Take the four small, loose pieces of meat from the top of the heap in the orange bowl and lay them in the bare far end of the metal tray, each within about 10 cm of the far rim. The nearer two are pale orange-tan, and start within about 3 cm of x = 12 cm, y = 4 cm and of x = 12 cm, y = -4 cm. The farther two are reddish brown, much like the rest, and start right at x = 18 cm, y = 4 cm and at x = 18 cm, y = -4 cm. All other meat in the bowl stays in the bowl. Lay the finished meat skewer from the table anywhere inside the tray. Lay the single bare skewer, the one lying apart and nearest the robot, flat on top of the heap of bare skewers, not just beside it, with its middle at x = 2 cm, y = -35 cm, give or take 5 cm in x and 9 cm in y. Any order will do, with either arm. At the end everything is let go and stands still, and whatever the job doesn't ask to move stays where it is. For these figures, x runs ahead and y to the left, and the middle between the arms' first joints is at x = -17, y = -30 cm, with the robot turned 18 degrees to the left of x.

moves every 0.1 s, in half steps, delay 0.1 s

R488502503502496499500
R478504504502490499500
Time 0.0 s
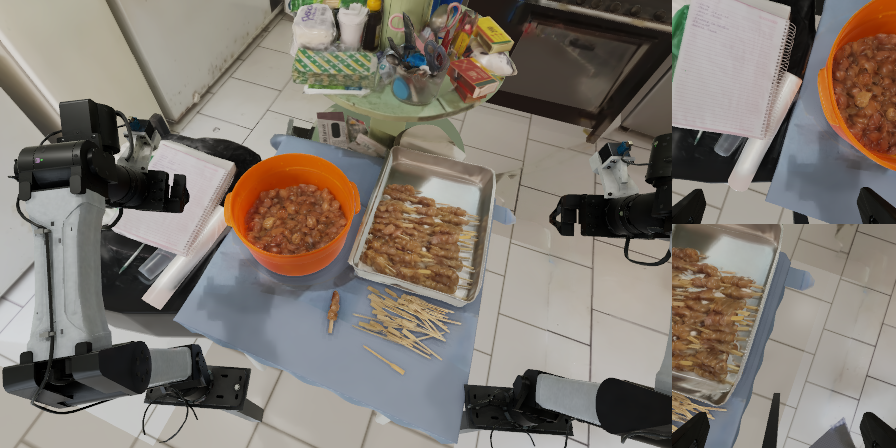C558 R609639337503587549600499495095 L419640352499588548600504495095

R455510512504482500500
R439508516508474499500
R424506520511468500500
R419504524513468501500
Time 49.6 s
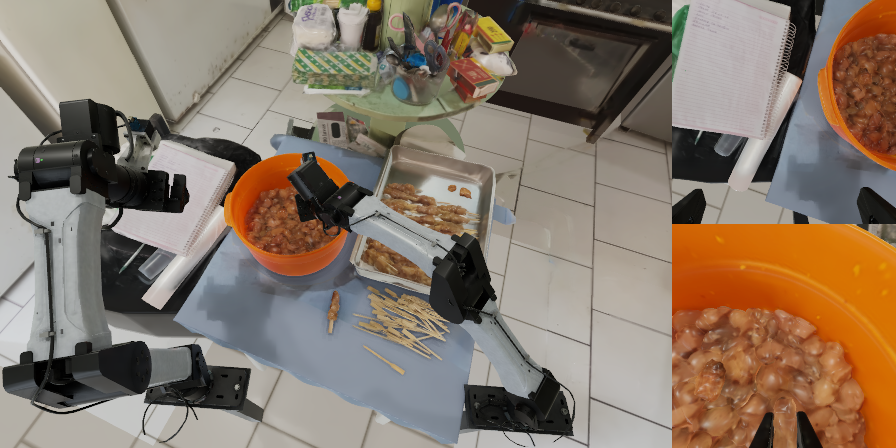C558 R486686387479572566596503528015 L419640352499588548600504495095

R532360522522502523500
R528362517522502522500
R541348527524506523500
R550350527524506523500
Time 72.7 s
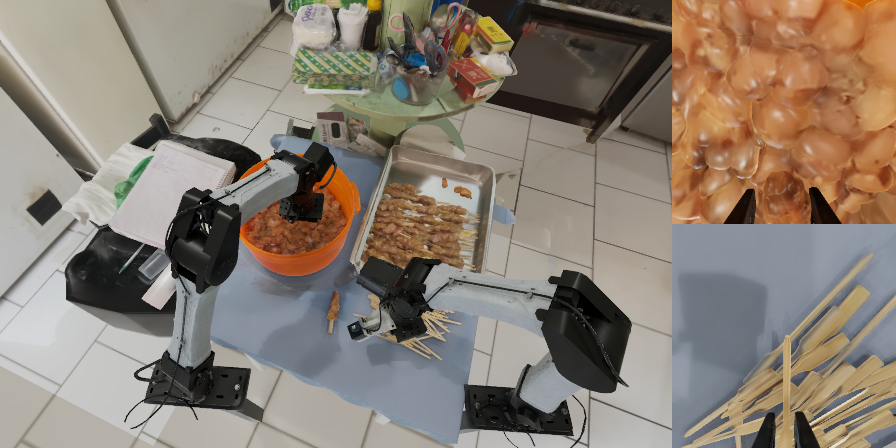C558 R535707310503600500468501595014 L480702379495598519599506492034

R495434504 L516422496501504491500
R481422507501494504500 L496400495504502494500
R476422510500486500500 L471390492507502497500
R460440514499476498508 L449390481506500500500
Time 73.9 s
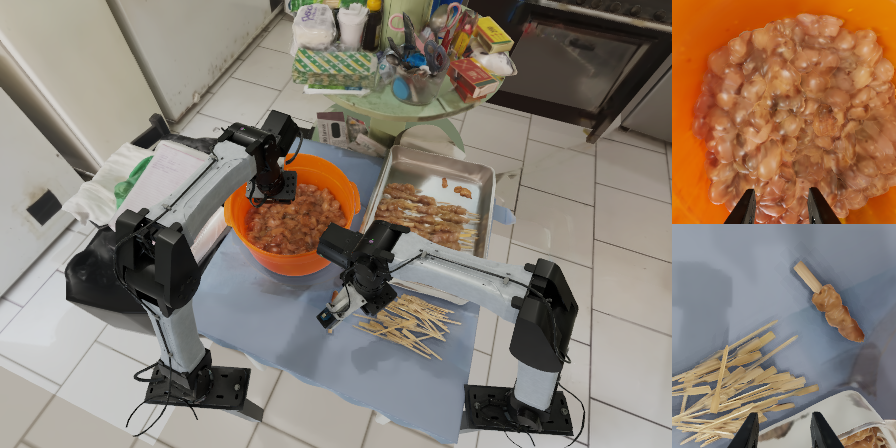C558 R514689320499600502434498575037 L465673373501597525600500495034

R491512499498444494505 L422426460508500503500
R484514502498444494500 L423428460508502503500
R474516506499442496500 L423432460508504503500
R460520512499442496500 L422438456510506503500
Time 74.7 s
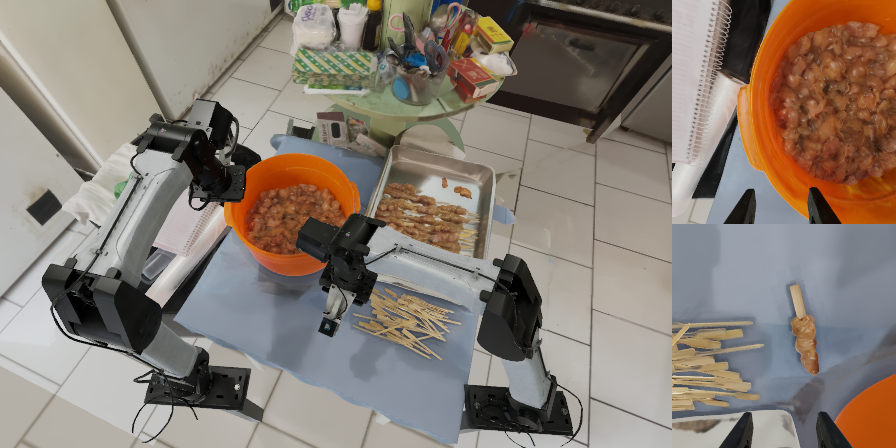C558 R502691325498600503406497534041 L443657365502594535600500497034

R468552506497464493500 L429442453512508504500
R483548500498474494500 L431444452510506504500
R489542500498482494500 L436444452510506504500
R491532499499488496500 L457456461508506503500
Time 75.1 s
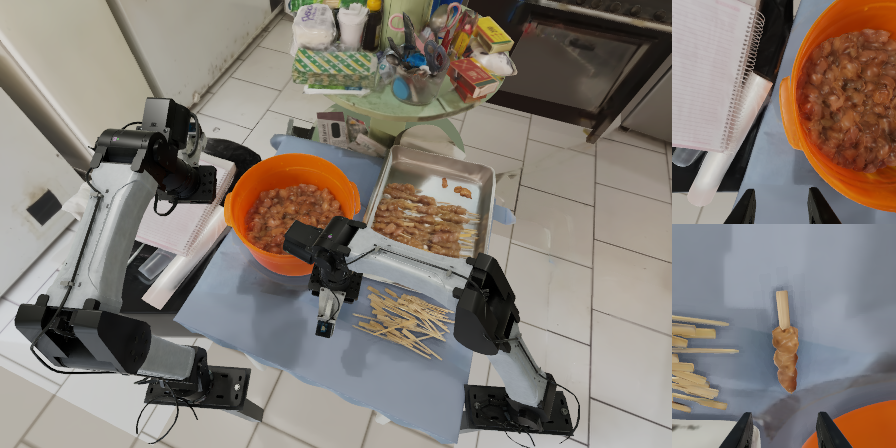C558 R499696326499600502402499521041 L432650360501592540600500497034

R493530499499492496500 L462456465509506505500
R495530498499494496500 L466456468510506504500
R495528498499494496500 L462452470512506504500
R497528497498494494500 L470454473512504504500
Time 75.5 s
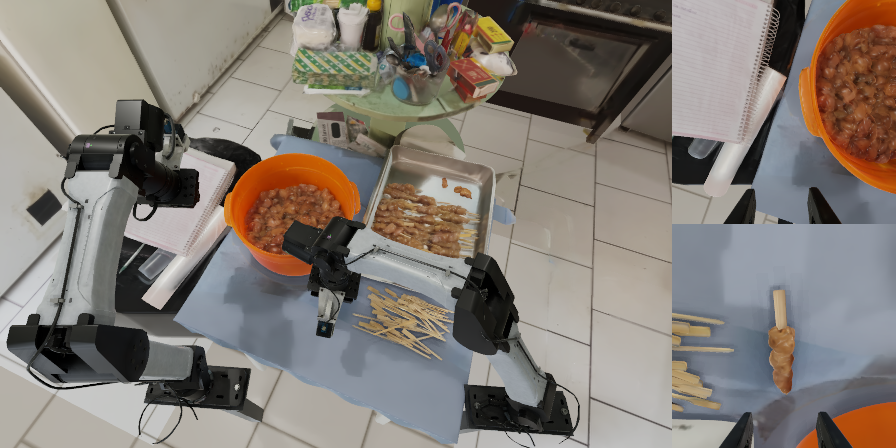C558 R498696326498600503402498520041 L426648356500591541600501498034

R499528496496496495500 L478456477510506504500
R499526496496496495500 L483458479510506503500
R499514498 L481458480510504503500
L481458480512504504500
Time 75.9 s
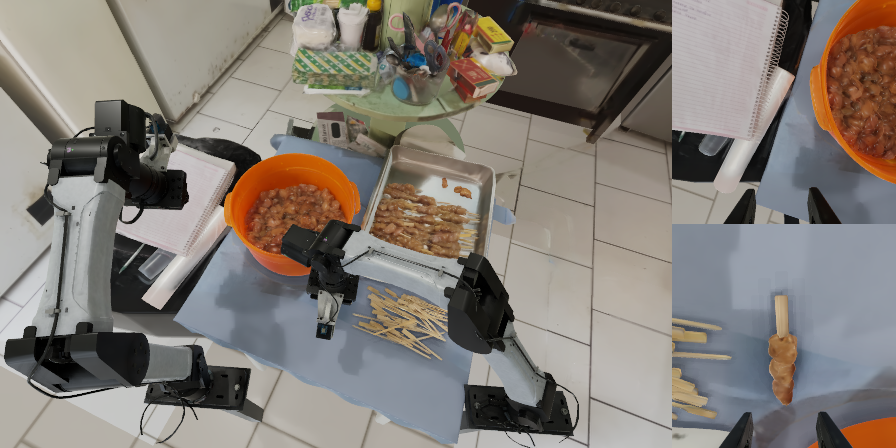C558 R498700325501600501402501518041 L423646355500591542600502497034

L486458480512504504500
L486458480512504504500
L486458480512506504500
L486462482512506504500
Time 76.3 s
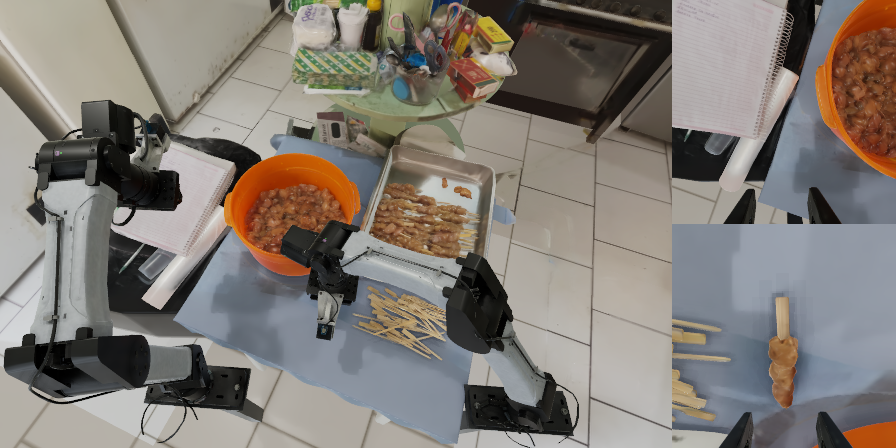C558 R498700325501600501402501517041 L421644354500590544600502497034

L491464484510504504500
L497466486510504503500
L497468488508504503500
L497468488508504503500
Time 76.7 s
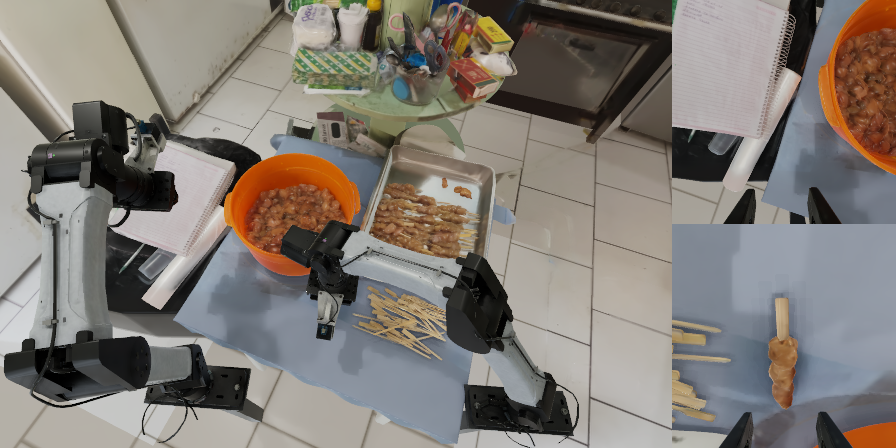C558 R498700325501600500402501517041 L420643353500589545600502496034

L497470488508502503500
L498476490507502501500
L498486490
L499492496
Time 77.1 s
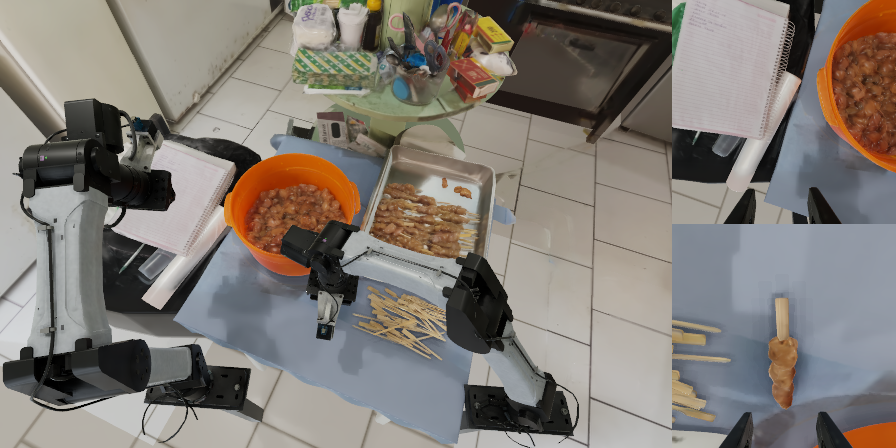C558 R498700325501600500402501517041 L419640352499588548600504495034

L500498500
hold
hold
hold
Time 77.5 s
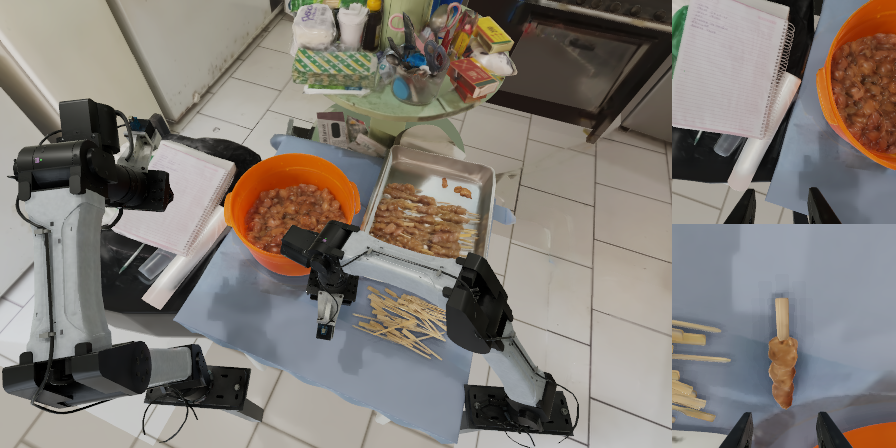C558 R498700325501600501402501517041 L419639351499588548600504495034

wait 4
R500512496
R500526489
R502540484
R503546481502498499500
R499536487
R496520495504500505500
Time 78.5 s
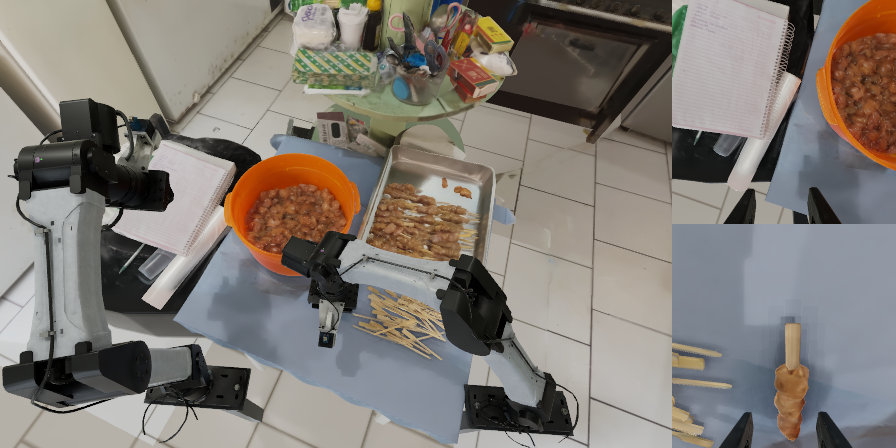C558 R499707322503600499401503515041 L419640352500588548600504495034

R494514502505502507500
R498512505504504505500
R500512504504504505500
R500512504
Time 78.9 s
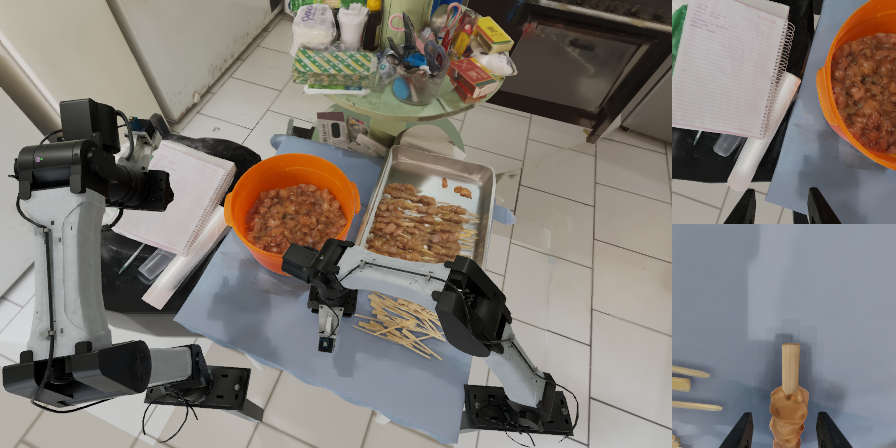C558 R498710322502600500401502515041 L419640352500588548600504495034

R503510503
R501510504
R501512504
R503510503
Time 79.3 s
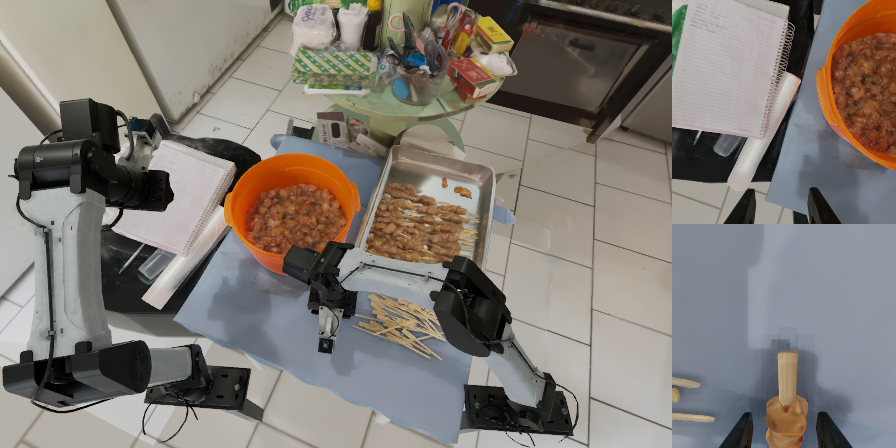C558 R498712322501600501401501515041 L419640352500588548600504495034

R504508500
R504504500
R504504500500502500495
R506502500500502500495
